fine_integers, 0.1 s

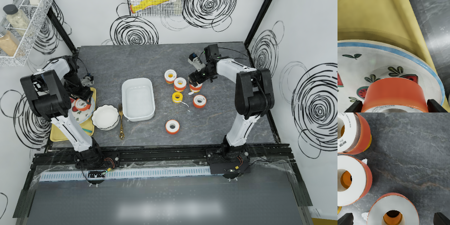R 408 -188 84, 39 34 -86, 60 -80 -4, 90. L 303 412 56, -13 10 -99, -36 -93 -5, 70. Camera -191 -21 841, 46 -2 -89, -4 -100 0
40788,-18850,8438,-27043,-8845,-7239,8957,30342,41185,5581,-30083,5506,2291,6967

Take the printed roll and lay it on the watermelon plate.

40020,-18981,7780,-27002,-8747,-6791,9000,29984,41248,5266,-30147,5543,2568,2902
